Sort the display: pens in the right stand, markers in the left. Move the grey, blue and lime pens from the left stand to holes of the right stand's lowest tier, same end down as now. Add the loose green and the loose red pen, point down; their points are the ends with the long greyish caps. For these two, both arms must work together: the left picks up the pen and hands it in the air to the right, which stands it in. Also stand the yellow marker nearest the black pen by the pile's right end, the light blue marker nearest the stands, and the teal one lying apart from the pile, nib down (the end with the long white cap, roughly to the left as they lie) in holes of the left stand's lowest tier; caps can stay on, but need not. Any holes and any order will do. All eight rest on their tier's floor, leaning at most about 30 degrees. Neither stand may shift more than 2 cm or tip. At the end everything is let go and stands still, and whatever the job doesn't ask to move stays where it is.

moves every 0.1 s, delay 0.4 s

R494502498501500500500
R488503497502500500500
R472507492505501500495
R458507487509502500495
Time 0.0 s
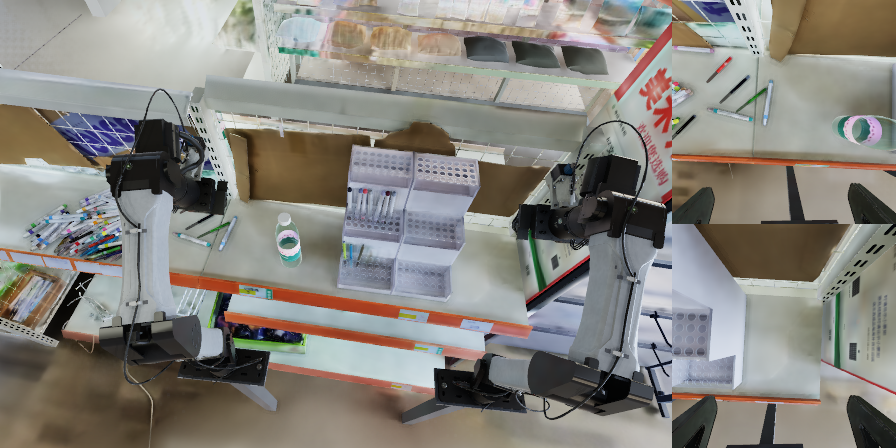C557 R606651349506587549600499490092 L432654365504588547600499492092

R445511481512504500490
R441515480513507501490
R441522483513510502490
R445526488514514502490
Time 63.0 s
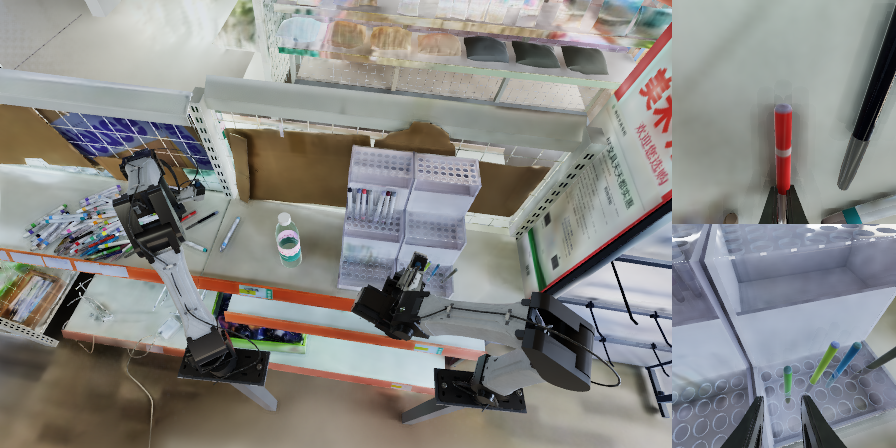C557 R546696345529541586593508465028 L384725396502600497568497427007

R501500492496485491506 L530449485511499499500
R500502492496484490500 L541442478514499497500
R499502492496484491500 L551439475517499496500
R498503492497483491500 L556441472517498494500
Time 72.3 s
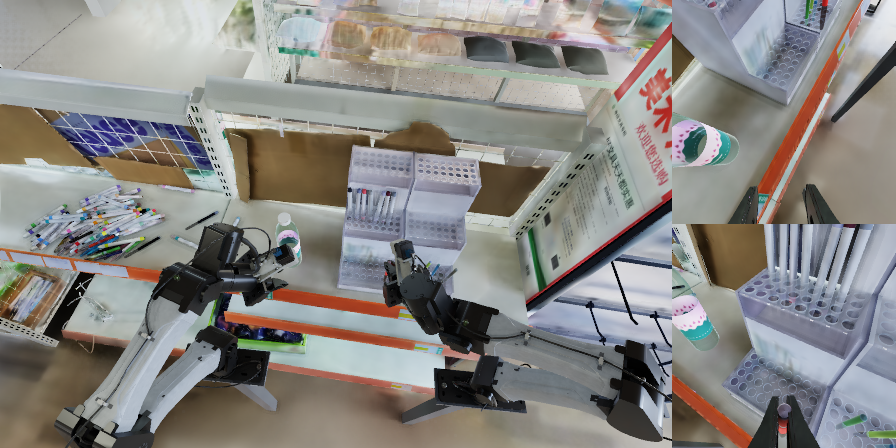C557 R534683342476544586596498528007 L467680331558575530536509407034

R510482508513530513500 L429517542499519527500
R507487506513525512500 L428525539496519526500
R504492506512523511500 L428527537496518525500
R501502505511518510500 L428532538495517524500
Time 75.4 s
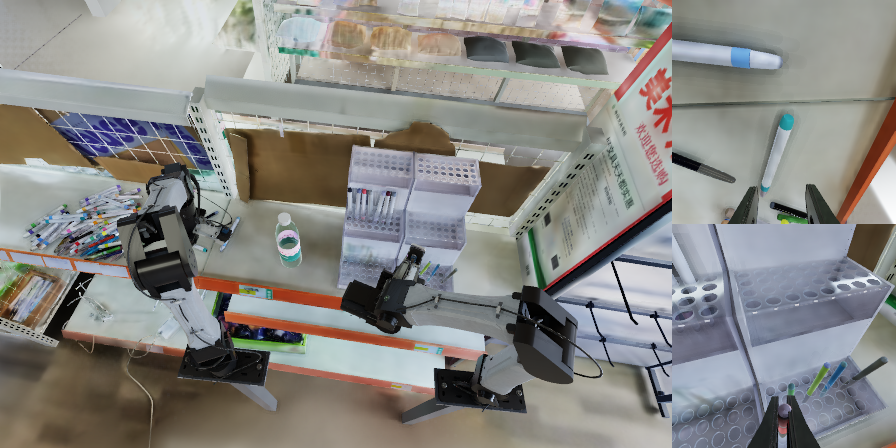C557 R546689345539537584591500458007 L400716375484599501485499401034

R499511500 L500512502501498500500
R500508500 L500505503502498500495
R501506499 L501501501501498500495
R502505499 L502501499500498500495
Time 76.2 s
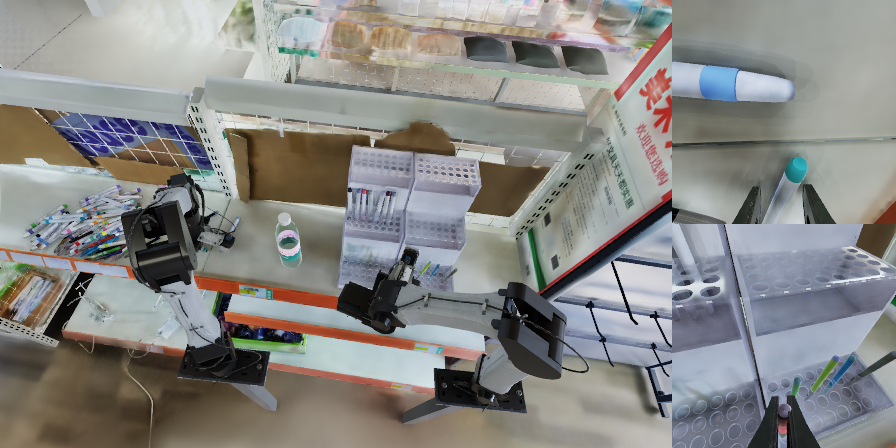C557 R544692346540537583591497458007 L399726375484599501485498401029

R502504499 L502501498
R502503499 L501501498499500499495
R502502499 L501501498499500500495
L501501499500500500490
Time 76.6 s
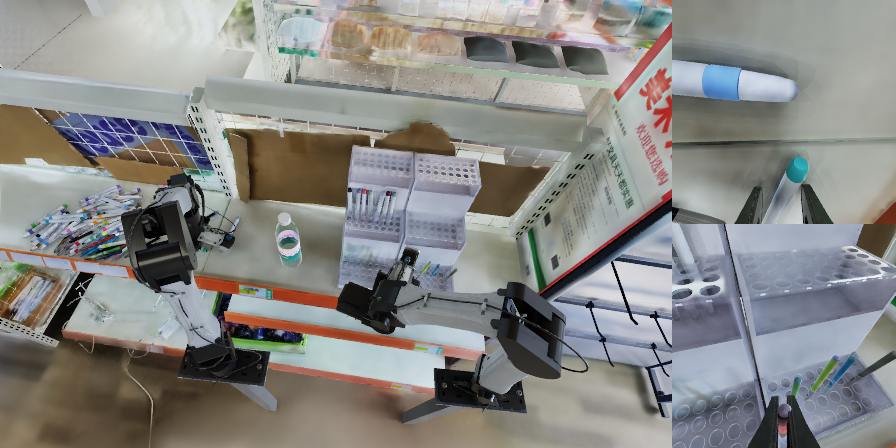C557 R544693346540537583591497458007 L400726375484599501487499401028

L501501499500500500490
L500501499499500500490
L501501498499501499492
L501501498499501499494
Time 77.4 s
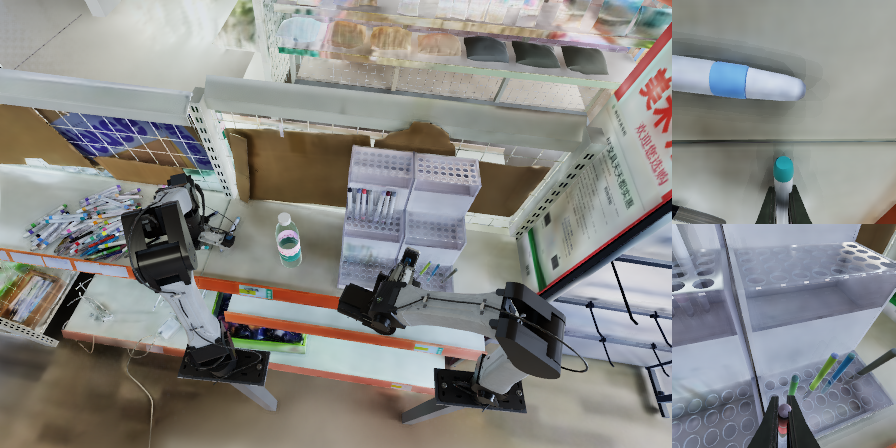C557 R545694345541537583590496458007 L399726376484599501488500401009

L501501499
hold
R501507499 L500494499
R503515498 L500487499
R504525498500499500500 L502472500501500499500
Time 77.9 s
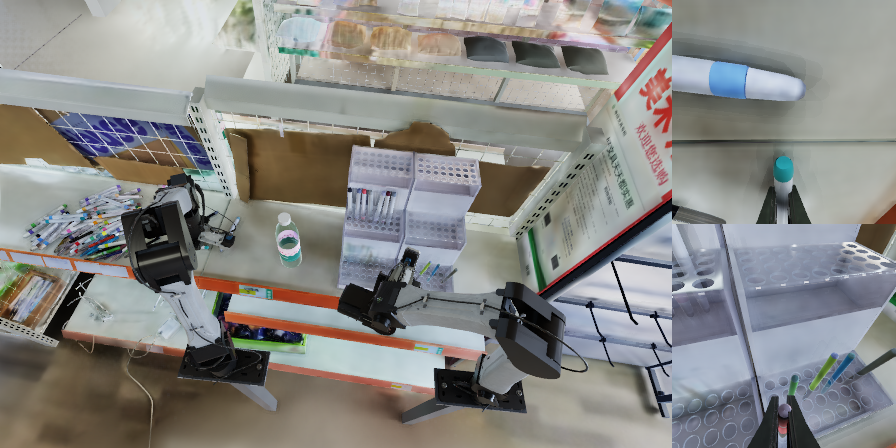C557 R545694345541537583590496458007 L399726376484599501488500401009

R503531498500499501500 L502458506504500499500
R501525498500499500500 L507446510510498497500
R499516499499499500500 L512438515515496496500
R498507500499499500522 L526432508517494492500
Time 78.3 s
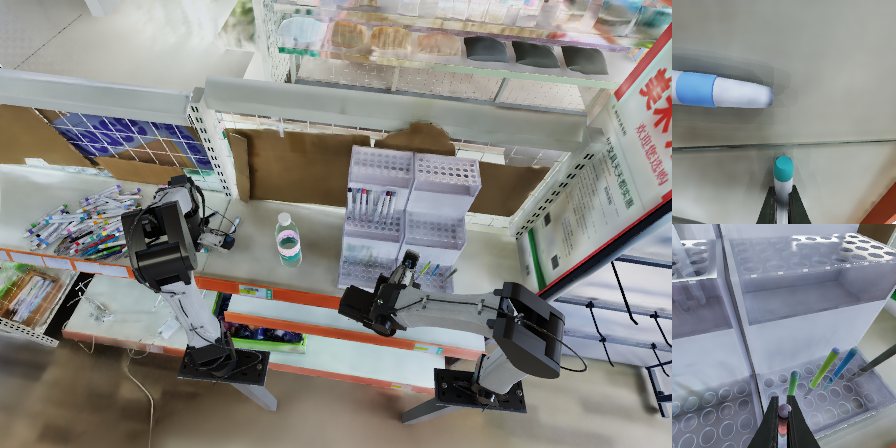C557 R545698345540537584591499458007 L401726370485599493488491401009

R499503500499499499522 L536429503517491488500
R498502496497498501512 L548427501518489485500
R495500493495497504500 L554425503519488484500
R492499489493496507500 L560427501519487482500
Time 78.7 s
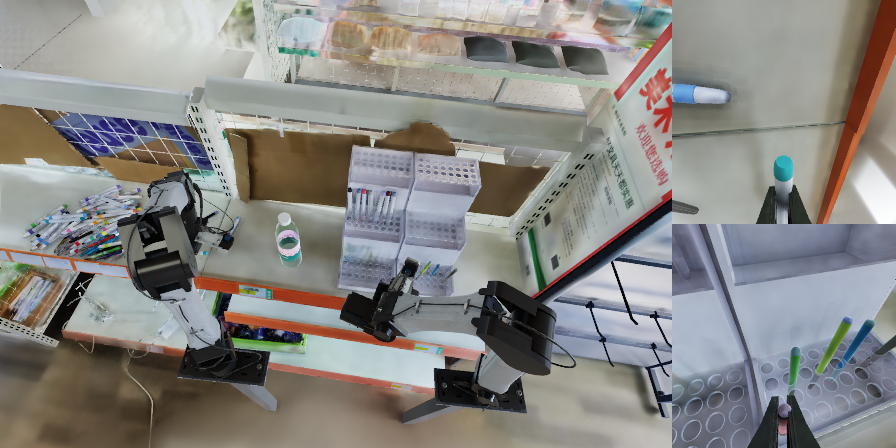C557 R546704345539537584591502458016 L405714364491599489489488401009

R490496487491496510500 L563429500518486481500
R493492485492496508500 L567432497517484479500
R496490484494497506500 L570434495516483478500
R500486484492493506500 L574438493514482476500
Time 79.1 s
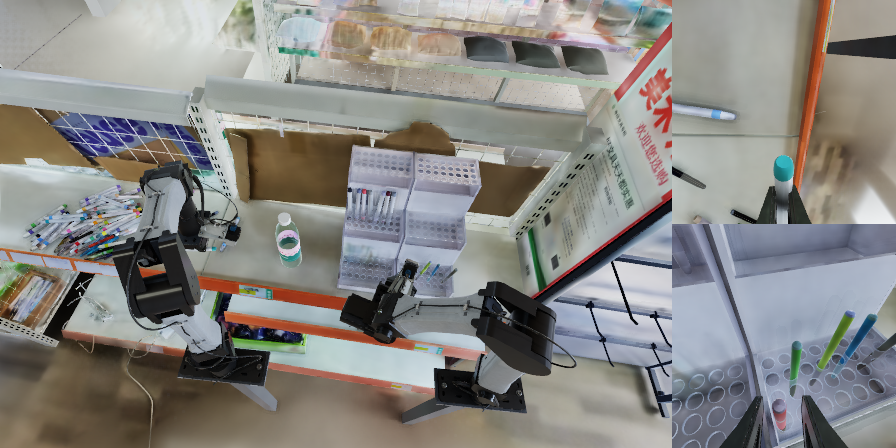C557 R545705344536540584591503459028 L420695357507600494497494400009

R501483485490490509500 L578440491512482475500
R505482487486485509509 L582447491509482472500
R504487488483480506509 L585452490506481470500
R506490489480475503511 L588461493504482469500
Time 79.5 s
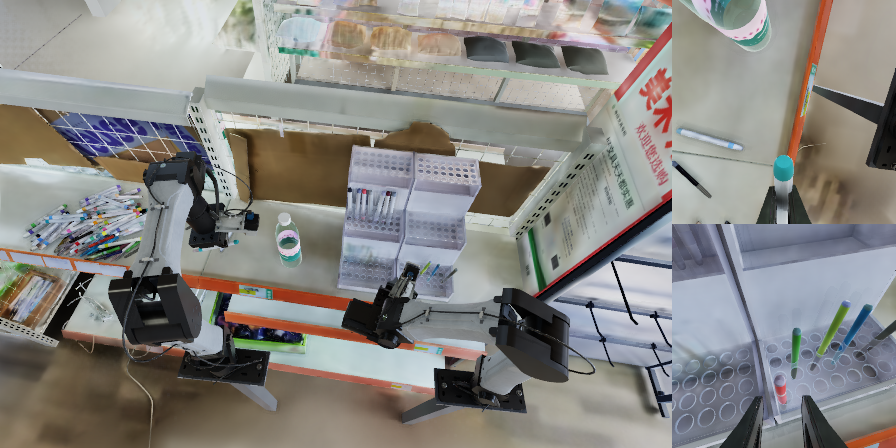C557 R544703340531545584593505463028 L438681352522598502507500400009

R508491489478471502507 L589471492500483469500
R506492489479471502508 L587484493495484470500
R501494488480470502505 L584491495493485472500
R498500488484474501500 L581496497494485474500
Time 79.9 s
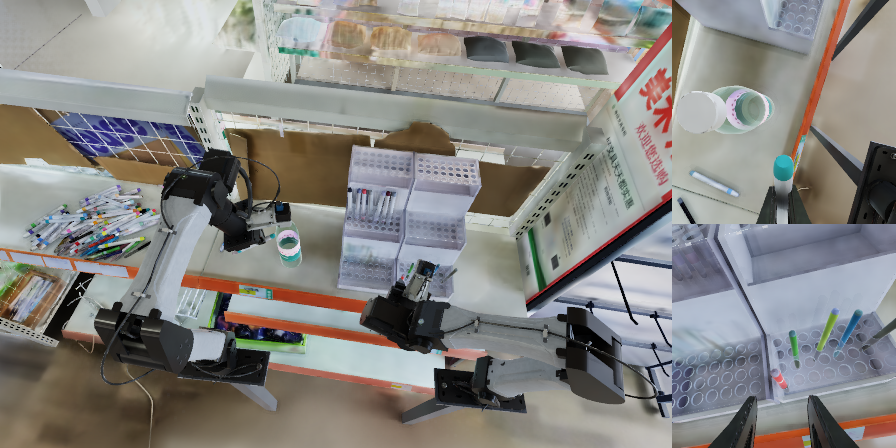C557 R545696336514555582595515474039 L464670348542590514518507402009

R495501488487478501500 L577499499496486476500
R493501490491484500500 L573504504498485479500
R494501492494489500500 L572509508499484481500
R495498495496493501500 L564510510502484483500
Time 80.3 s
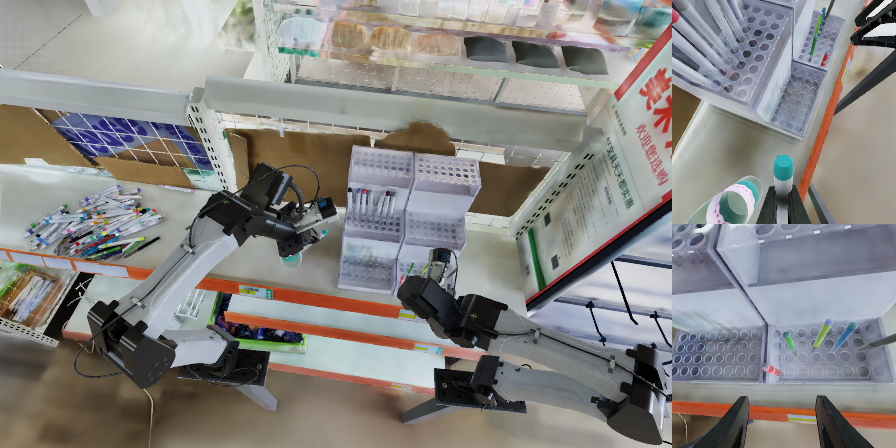C557 R550691335494569573598519491048 L495669348564574521527503404009

R497496497498496502500 L555509512504483485500
R497496498498497502500 L541505513505484487500
R497495499499497502500 L532502513505486489500
R498495500 L520505511504489492500
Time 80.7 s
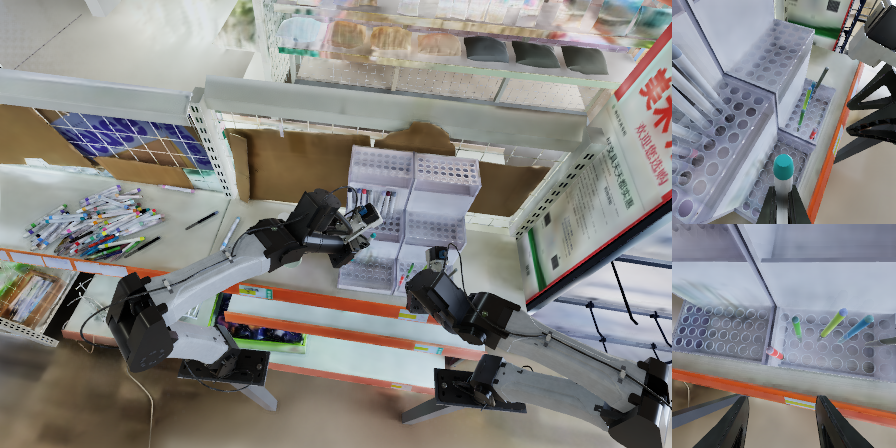C557 R549692333485574565598518503048 L526674348579554529535498406009

R498494500 L513508508503492493500
R498494501 L507507505502494495500
R499496501 L505503503502496495500
R499498501 L505492502502498495500
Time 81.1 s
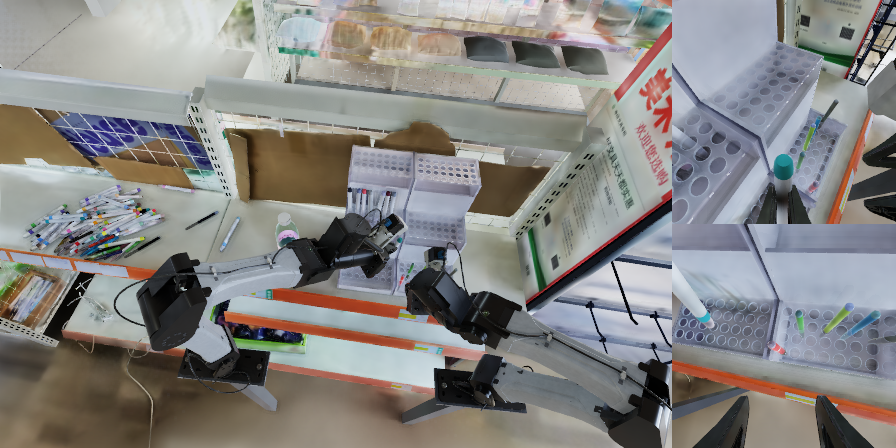C557 R549693332483576563598518505048 L539681350580545540545499411009

L505486501502499495500
L506483501502499494500
L506482501502499494500
L506483501502499494500
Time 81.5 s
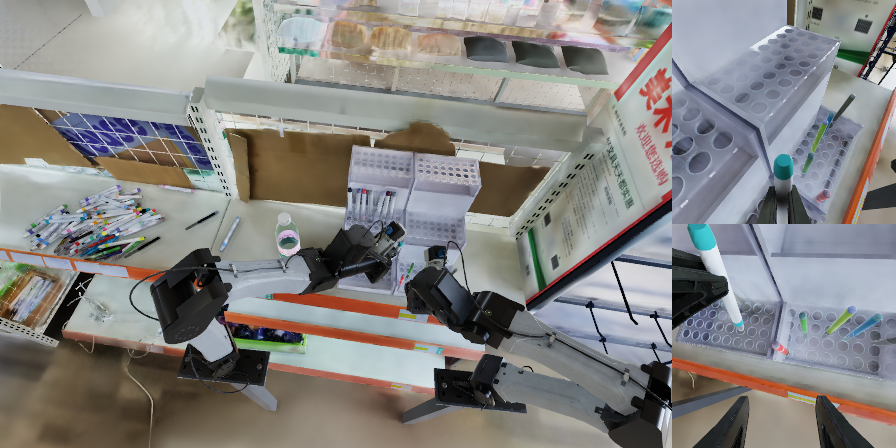C557 R549692332482575563598519506048 L539688351578545543549500413009

L506483500502499495500
L505485500501499496500
L504486501501500496500
L503487502501500496500
L503487502502500497500
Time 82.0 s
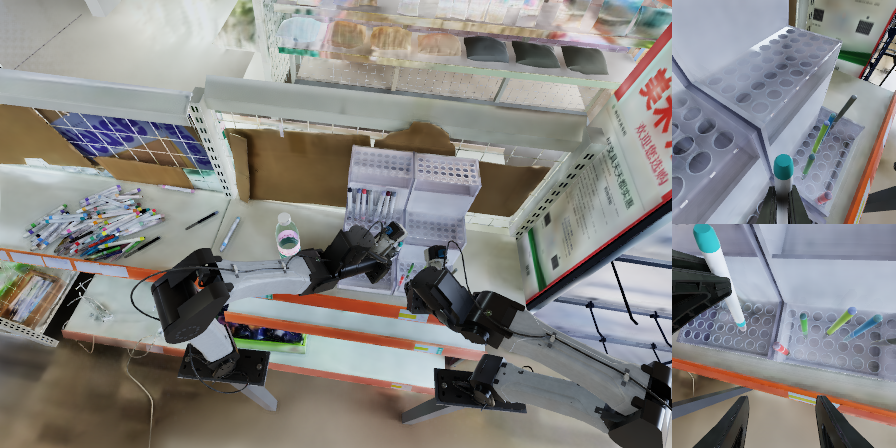C557 R549691332481575563598519506048 L540687351578544544549499413009

L502489501
L502489501
L502491501
L501493500
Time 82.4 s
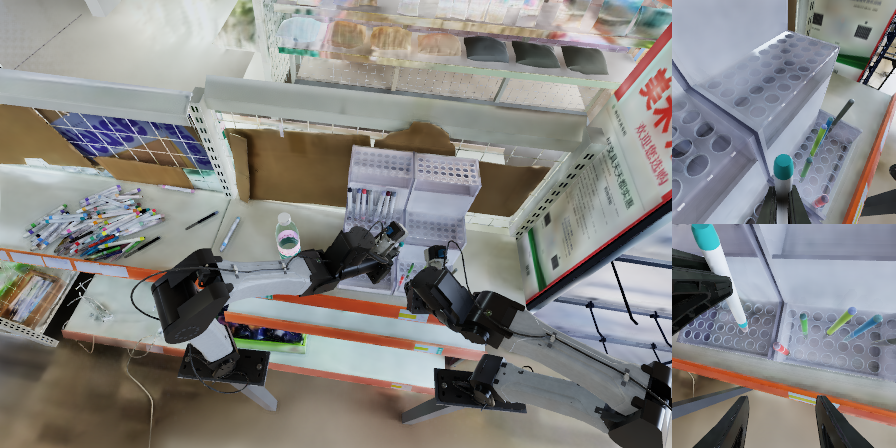C557 R549691332481575563598519506048 L540687351579543544550498413009

L500496500
L500497500
L499497500
L500498500
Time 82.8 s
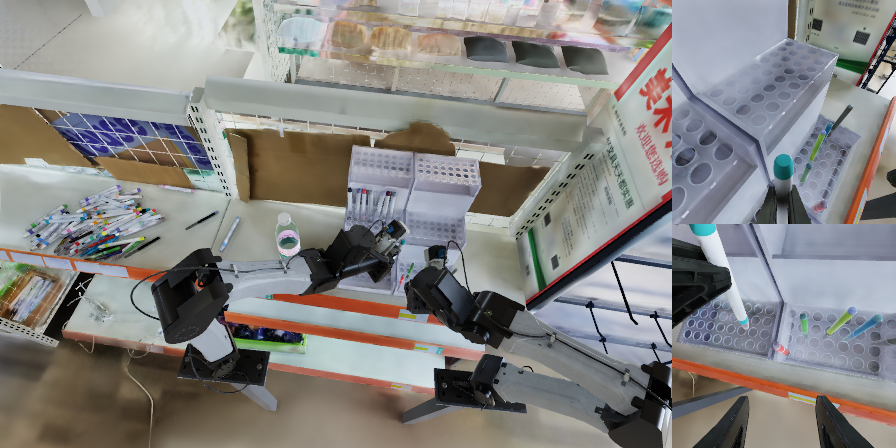C557 R549691332481575563598519506048 L541685351579542544550498413009

L500498500
hold
hold
L500503500
L500507499
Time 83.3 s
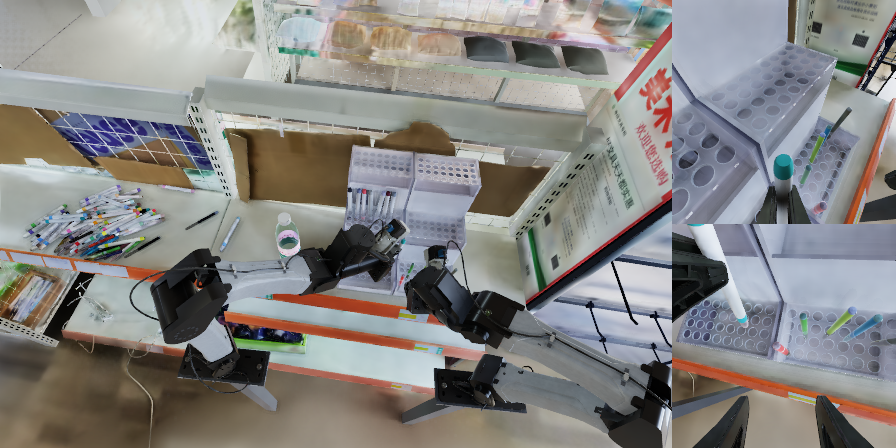C557 R549691332482575563598519506048 L541684351580541545550498413009

L499511499
L497518498
L495524497497501503500
L494530496497501504500
L494530496496501505500
L494528496496501506500
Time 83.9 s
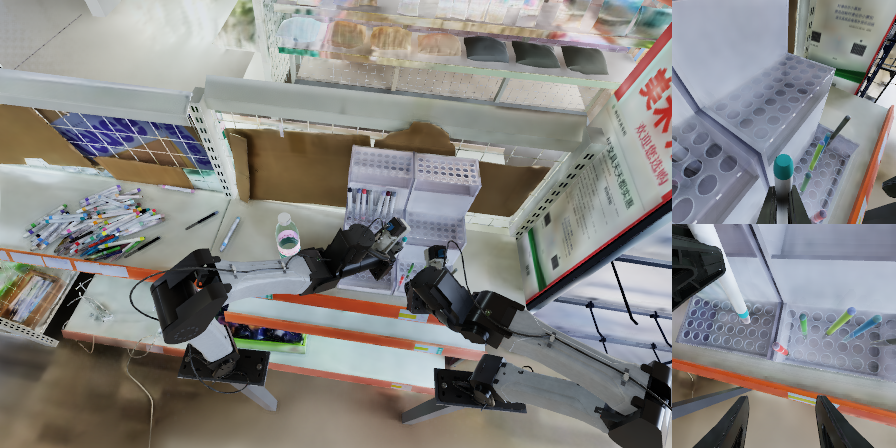C557 R549691332482575563598519506048 L542681352581536546550498413009

L495527496496501506500
L495527497496500506500
L495527497496500506500
L495527497496501506500
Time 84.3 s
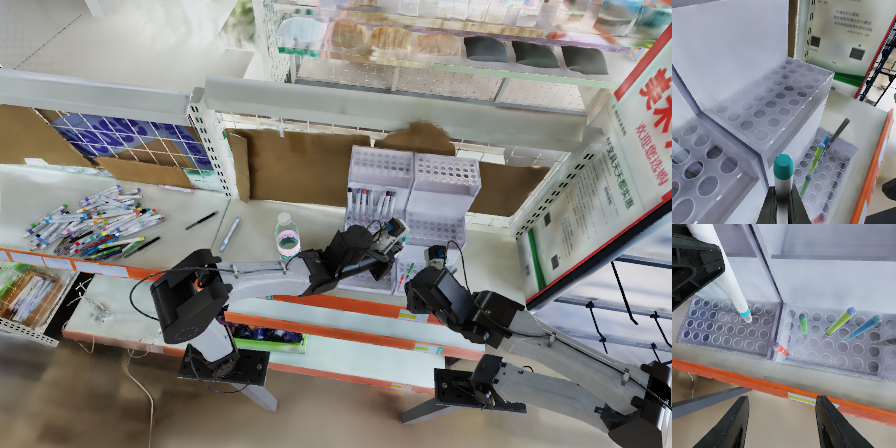C557 R549691332482575563598519506048 L542682352582535546550498413009

L496524497497501505500
L497519498497500504500
L498511499
L500504500
hold
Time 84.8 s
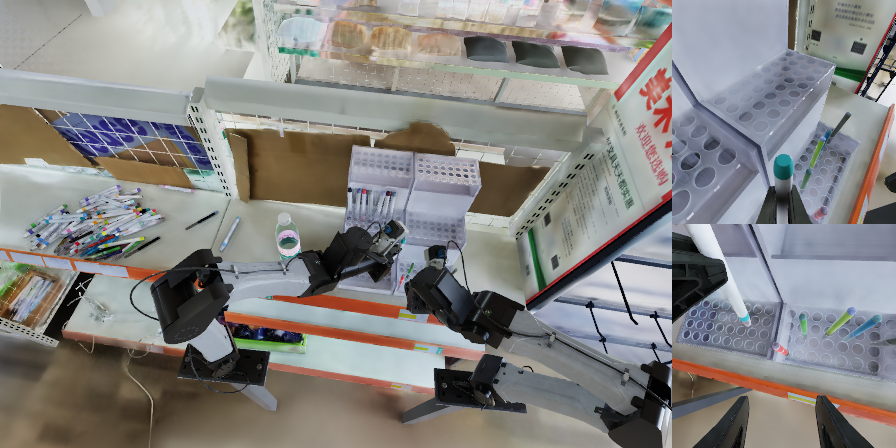C557 R549691332482575563598519506048 L541686351580538545550498413009

hold
hold
hold
hold
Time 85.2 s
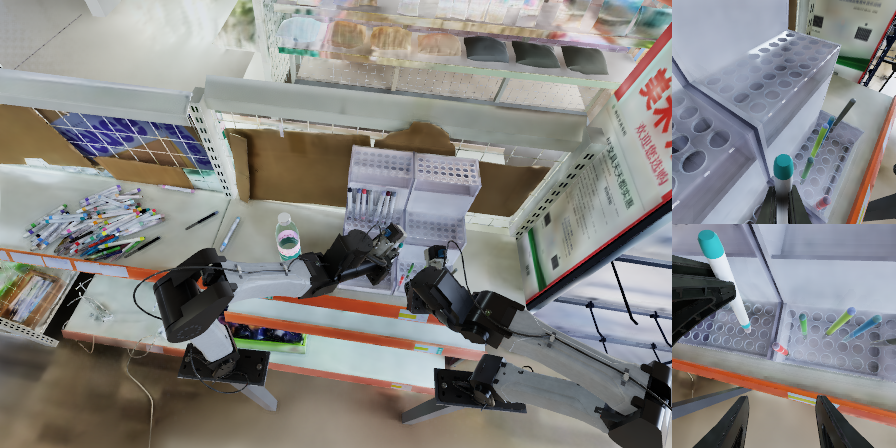C557 R549691332482575563598519506048 L540688351580541545550498413009

L499503500
L498506499
L498510498
L498512498500501499500
L498512498
L497514498
L498512498
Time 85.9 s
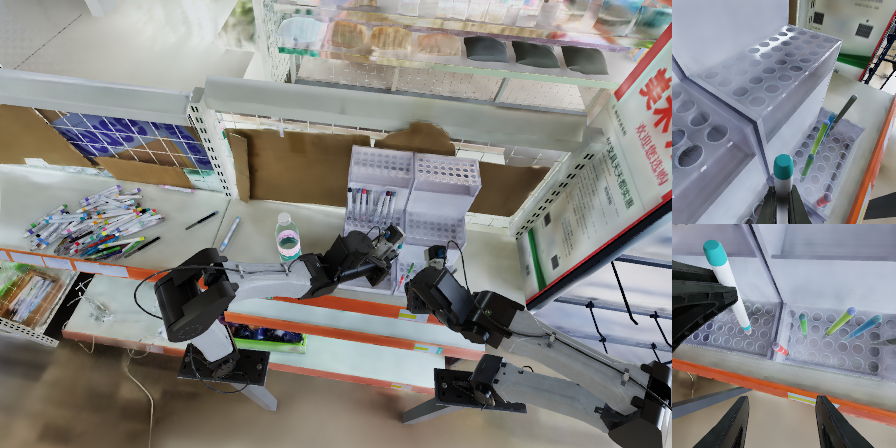C557 R549691332482575563598519506048 L540690351579541545550498413009

L498511498501501499500
L498509498502501497500
L498508499502501496500
L498507499502501497500
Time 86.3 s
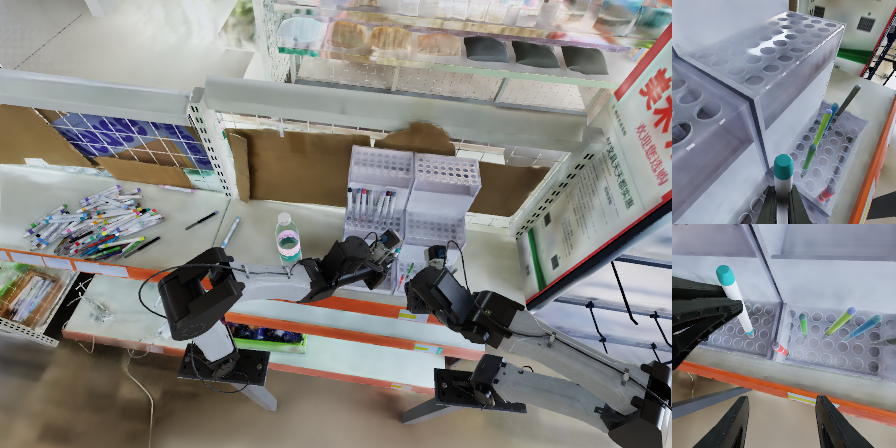C557 R549691332482575563598519506048 L539695350580541545550498413009

L499506499502501497500
L500503498
L500502499
hold
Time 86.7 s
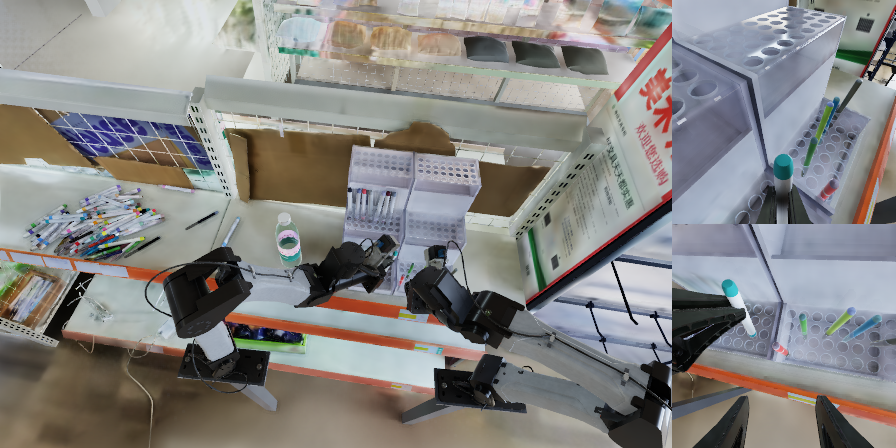C557 R549691332482575563598519506048 L538697350581537545550498413009

L501498500
hold
hold
hold
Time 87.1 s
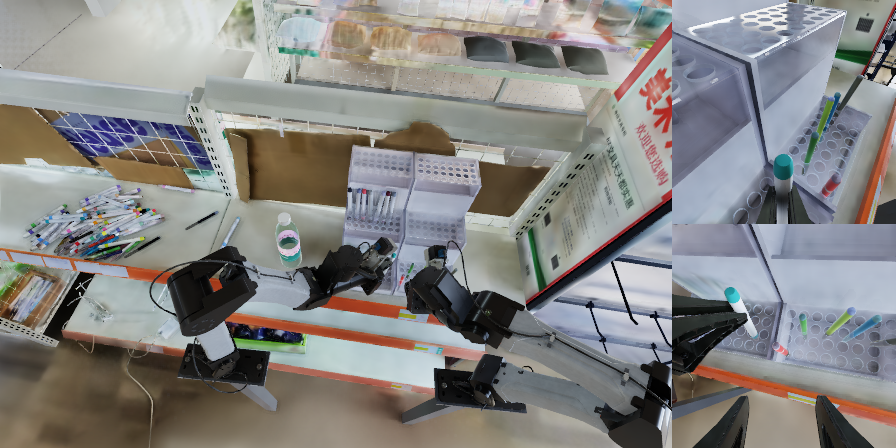C557 R549691332482575563598519506048 L538698350582535546550498413009

hold
hold
hold
L498507497502501497500
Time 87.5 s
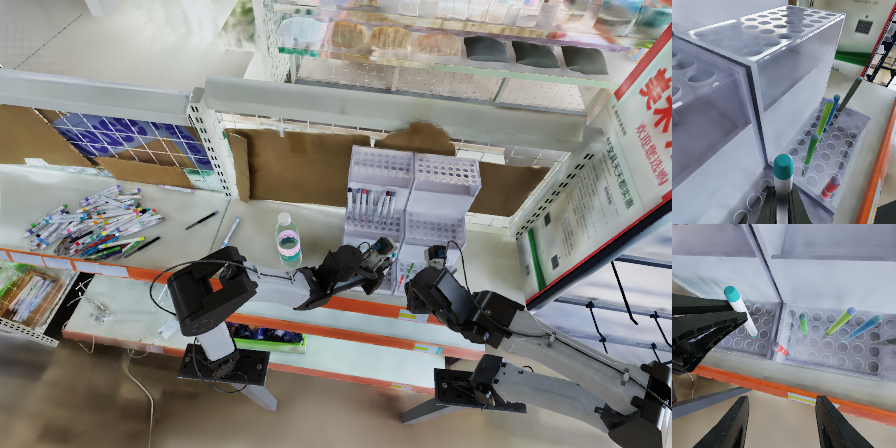C557 R549691332482575563598519506048 L538698350582534546549498413009

L496513496504501494500
L494519495503500495500
L494522495502500497500
L495515497501500499518
L498508499500500500518
L500501500500500500510
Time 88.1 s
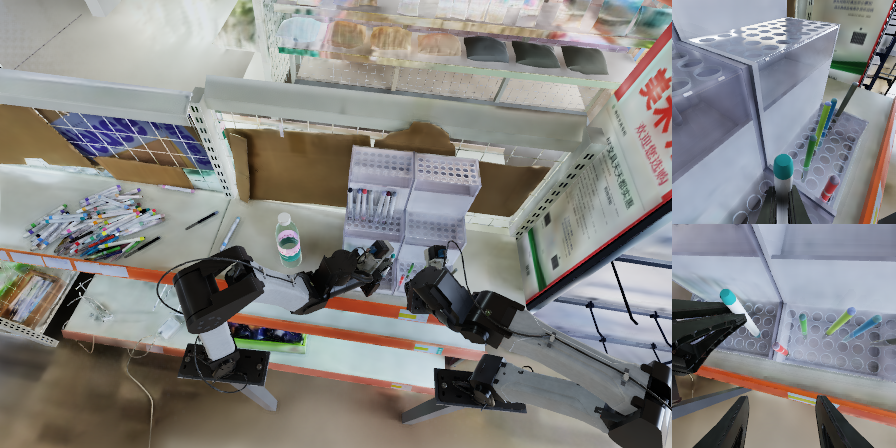C557 R549691332482575563598519506048 L538699349584527547549498413009

hold
hold
hold
L495497498
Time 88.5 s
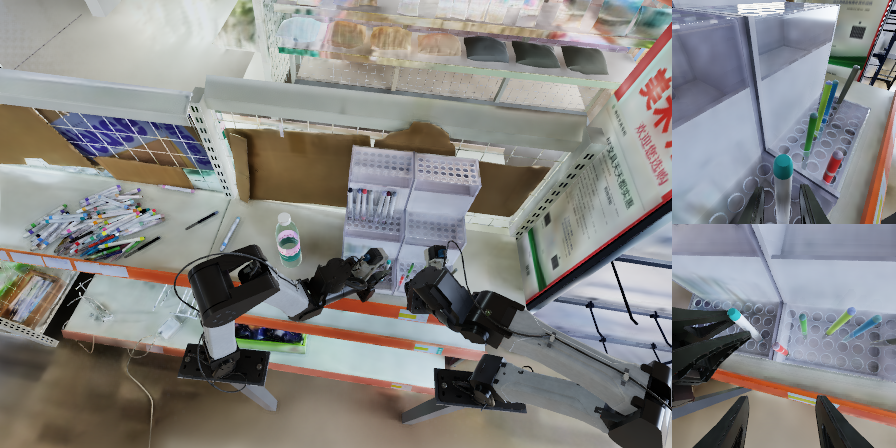C557 R549691332482575563598519506048 L536704348585524546548497413026

L489495494
L480488491500498501500
L475475490
L476461497501494500500
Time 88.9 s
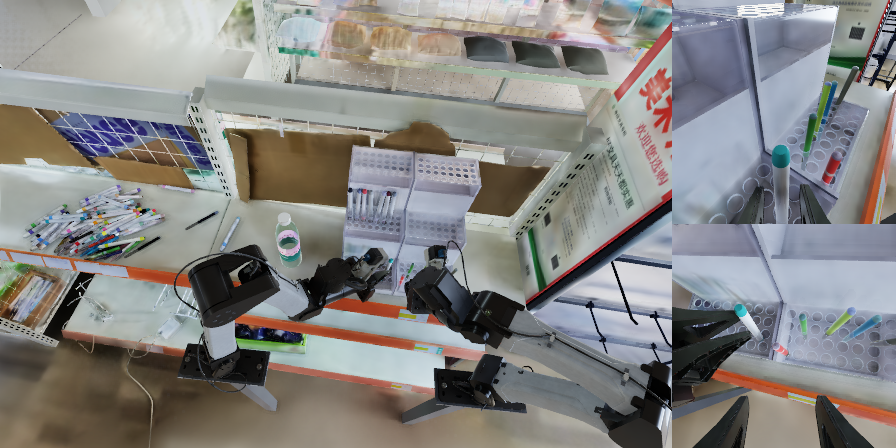C557 R549691332482575563598519506048 L536704348585525546548497412026

L477458504499491503500
L472446514498486506500
L470428523499482505500
L467409533501479502500
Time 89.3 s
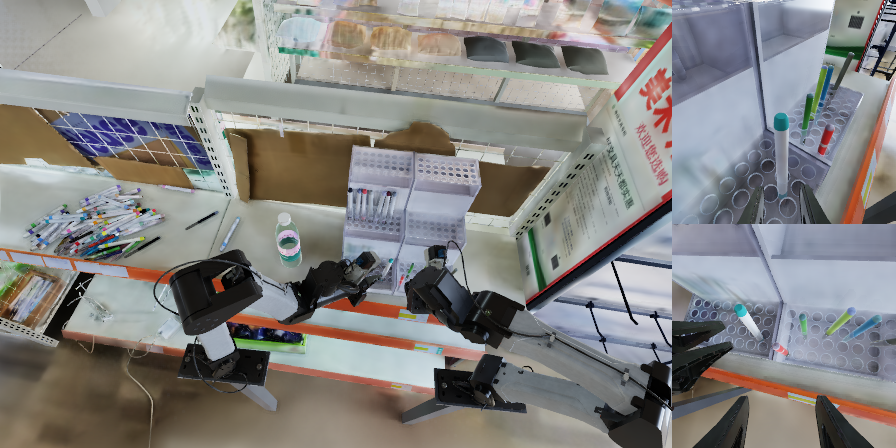C557 R549691332482575563598519506048 L529703344584531546549498413026

L462406538500478502500
L455414540498478503506
L452419539498479503506
L449425539497480503505
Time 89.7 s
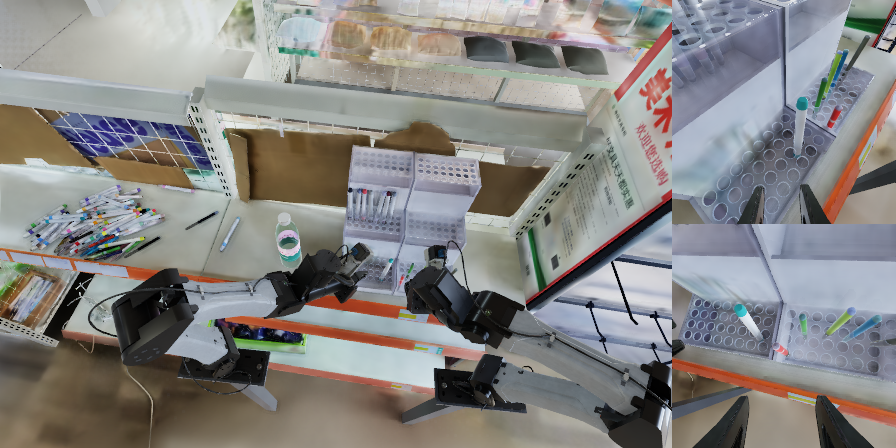C557 R549691332482575563598519506048 L518692346570550551558501419026

L447430540495481504500
L446445541493483504500
L447460539492486504500
L447475536490489504500
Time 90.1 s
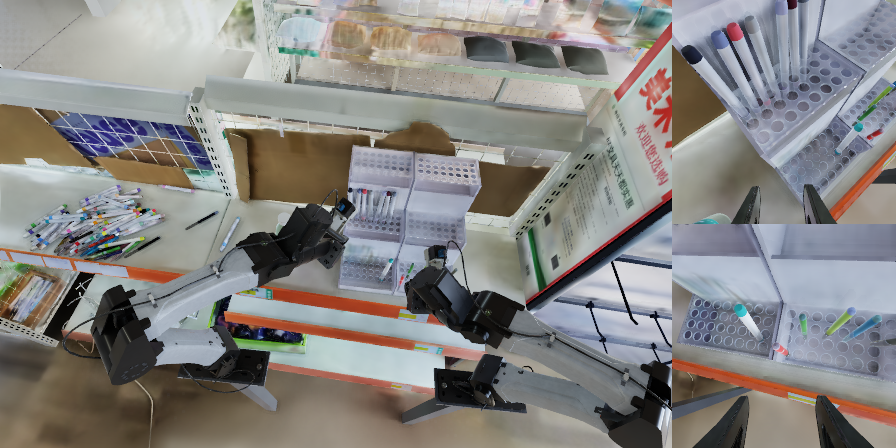C557 R549691332482575563598519506048 L504673357553561559572503431031

L446483534490491503500
L444495530489492503500
L443505526489493503500
L443516520489495503500
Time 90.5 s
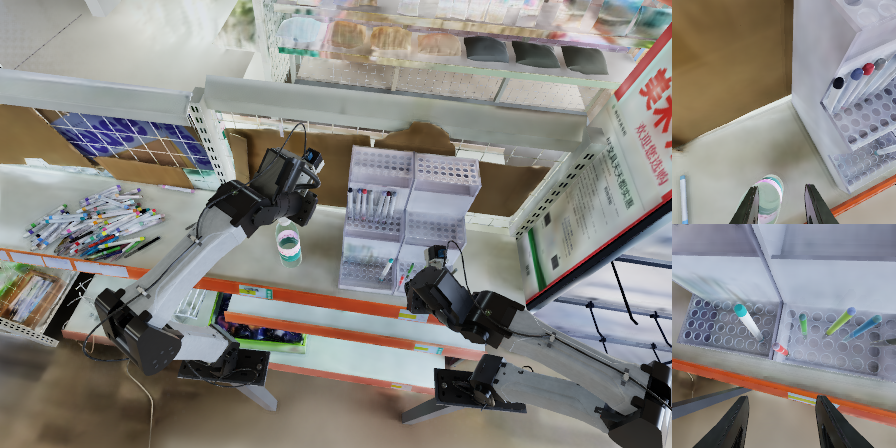C557 R549691332482575563598519506048 L485659372533573560586503449033

L442523515488496503500
L444532506487498504500
L446538502487499504500
L451547494485500505500
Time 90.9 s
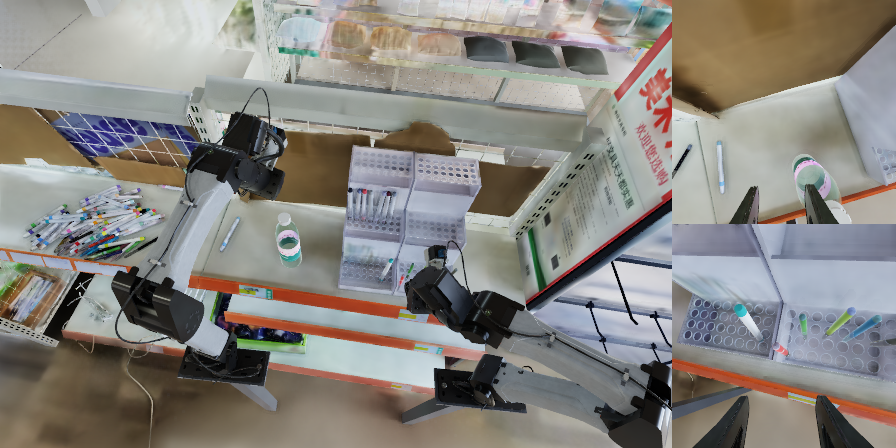C557 R549691332482575563598519506048 L461663384518586548593500464033

L454558488482500505500
L459565485479501506500
L460566485479500506500
L465563487481501507500
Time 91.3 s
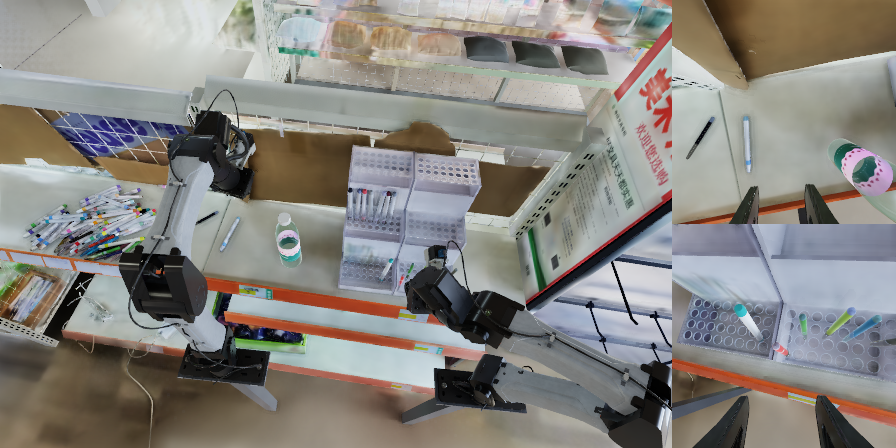C557 R549691332482575563598519506048 L441676386511593535596500470033

L467559488482500508500
L476549490487501507500
L482543493491501506500
L488529494495501505500
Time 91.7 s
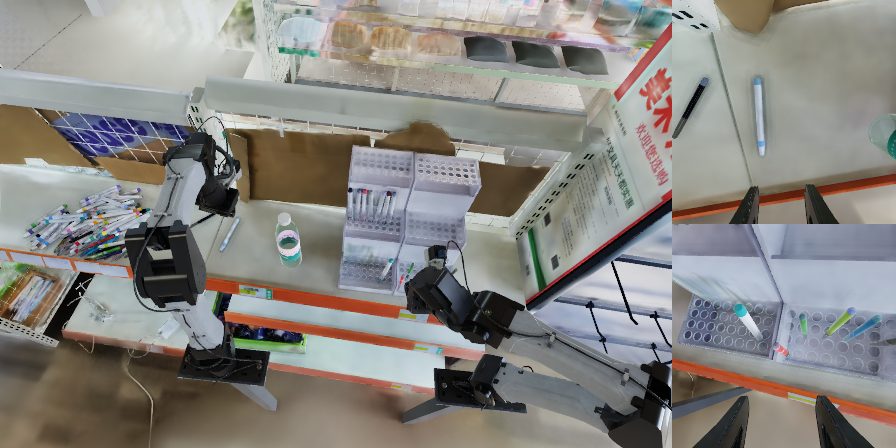C557 R549691332482575563598519506048 L431696382508599514596496472033

L492520495497500504500
L493510495498500503500
L494504496498500503500
L494502497
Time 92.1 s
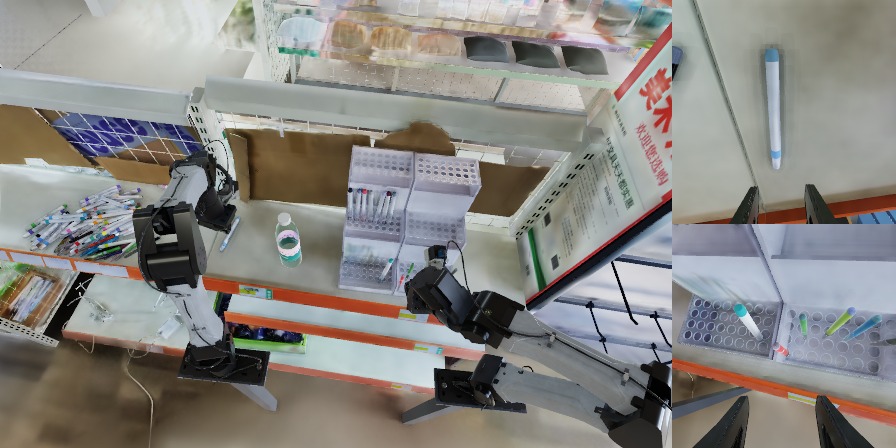C557 R549691332482575563598519506048 L425714380504600501596497472033

L494502497
L494502497
L494502497
L495501497
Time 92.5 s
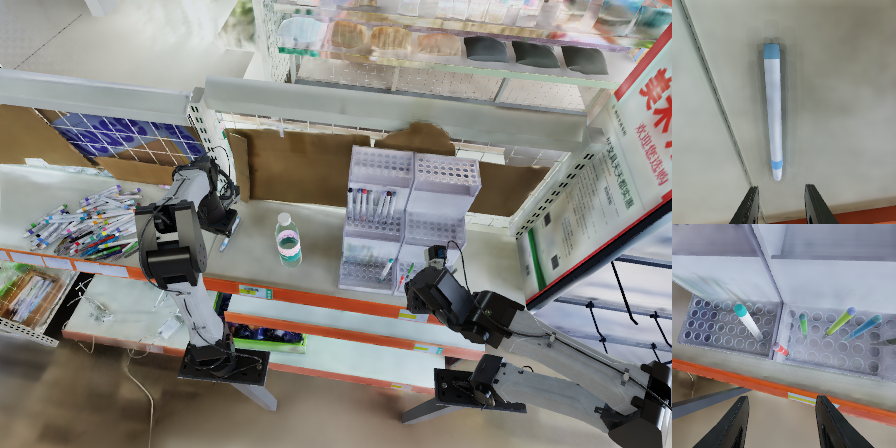C557 R549691332482575563598519506048 L425716380503600500596497472033

L497501498
L498501499
hold
hold
hold
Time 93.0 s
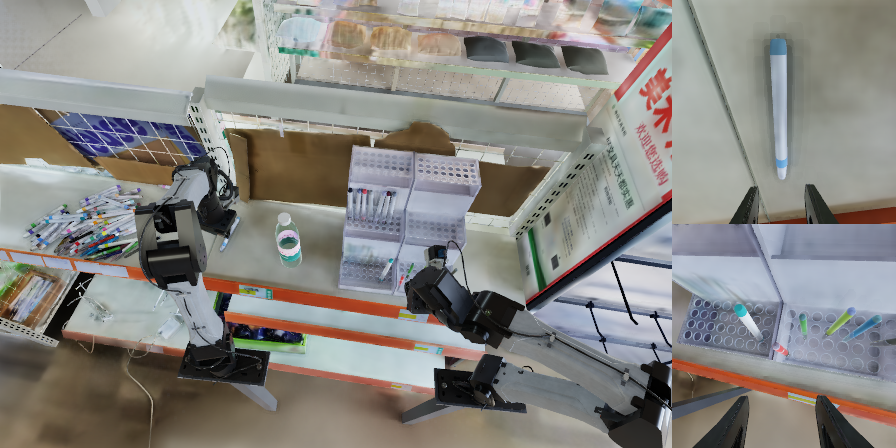C557 R549691332482575563598519506048 L423716380501600500596499472033

hold
L501505498
L502511497499499499500
L502519498
L502523501
L502523500
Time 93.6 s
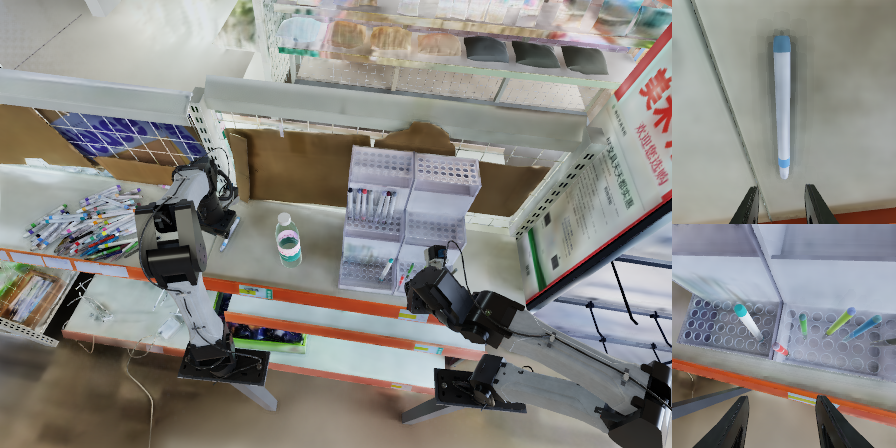C557 R549691332482575563598519506048 L423717379501600499596499472033

L502520500
L502513503501499500500
L501507505
L501504504502499500495
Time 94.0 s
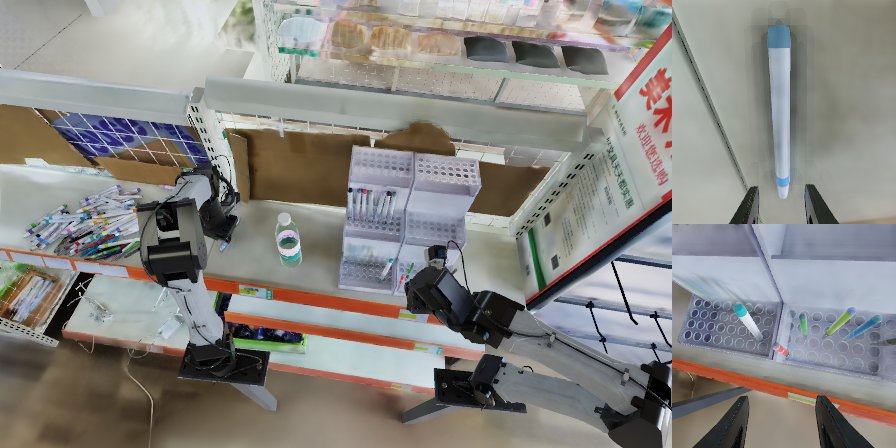C557 R549691332482575563598519506048 L423723379501600498596499472033

L501504504502499500495
L502504503
L502503503
L502503503
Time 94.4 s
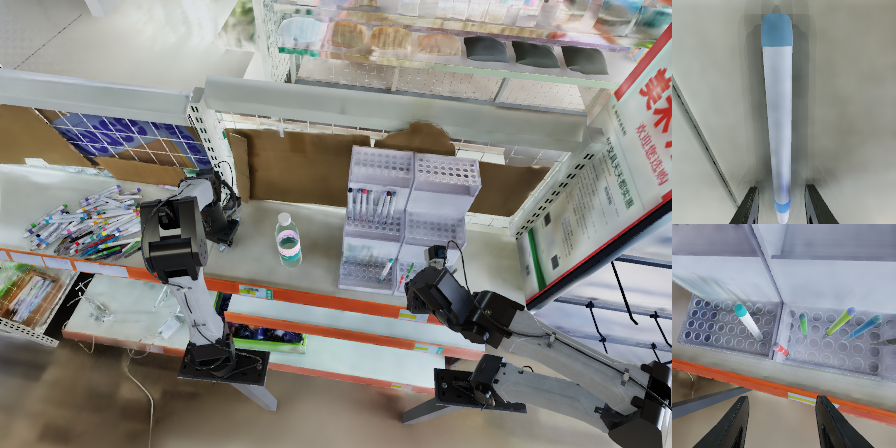C557 R549691332482575563598519506048 L423726379500600498596499472031

L502503503
L502503503501499499495
L502504503501499499495
L502503502501499499490
L502503501500499500490
L502503501500499500490
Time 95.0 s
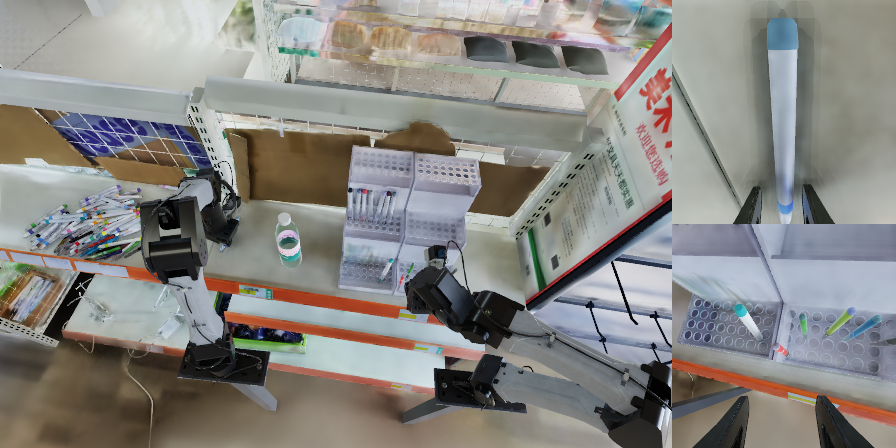C557 R549691332482575563598519506048 L423726379500600499596500472027

L502503500500499500492
L501503499499499500493
L501503498499499500495
L501503498499499500495
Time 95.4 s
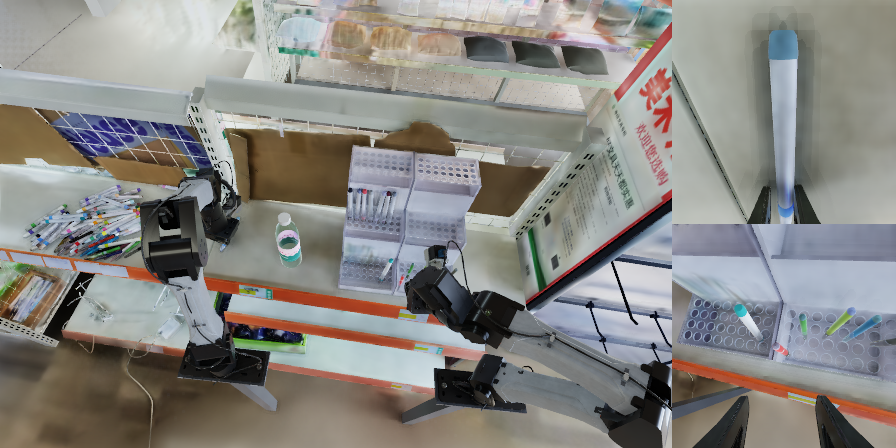C557 R549691332482575563598519506048 L423726380500600500596500472014

L501503498499500500495
L501503498499500500505
L500503498
L500503498
